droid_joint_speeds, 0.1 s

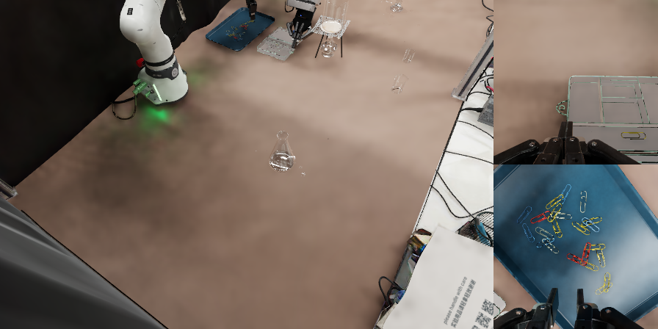R joints 33 33 52 -126 -44 139 -113, 46 16 71, 4 1 -100, -73 69 -2, 24. L joints -68 34 6 -118 -112 159 134, 300 -39 28, 0 -64 -77, -100 1 0, 2. Camera 845 -1142 900, -36 44 -82, 83 55 -7

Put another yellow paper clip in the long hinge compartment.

[0.22, 0.27, -0.06, 0.18, -0.26, -0.02, -0.32, 0.73, 0.00, 0.00, 0.00, 0.00, 0.00, 0.00, 0.00, 1.00]
